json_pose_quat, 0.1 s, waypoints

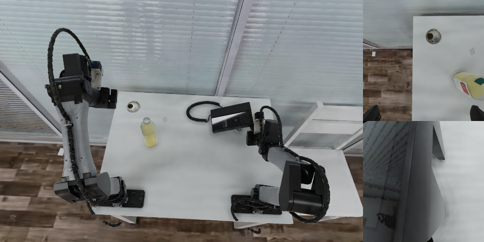R 316 -287 38, 70 8 -71, 10 -99 -1, 1. L 272 326 310, 49 2 -87, 0 -100 -2, 93. Camera -168 43 952, 50 0 -87, 4 -100 2
{"right": {"position": [0.316, -0.287, 0.038], "rotation": [0.023, -0.925, -0.046, -0.377], "gripper": 0.001}, "left": {"position": [0.272, 0.326, 0.310], "rotation": [0.010, -0.968, 0.000, -0.252], "gripper": 0.093}}

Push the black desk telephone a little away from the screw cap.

{"right": {"position": [0.350, -0.287, 0.056], "rotation": [0.012, -0.910, -0.046, -0.411]}}
